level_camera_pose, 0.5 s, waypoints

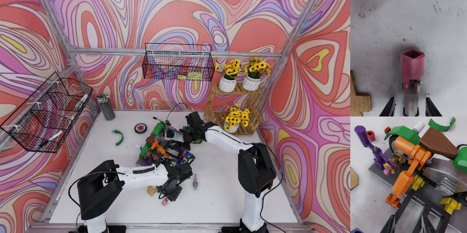R 3 687 456, -73 68 4, -7 -15 99, 30. L -9 799 250, 1 100 0, 84 -1 -55, 34. Camera 818, 2 72 70, 100 -2 0
R501672364427568504493485599030 L498700313501600500584499445034

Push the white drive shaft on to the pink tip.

R501672364427568504493485599031 L497695312499600500583501445000
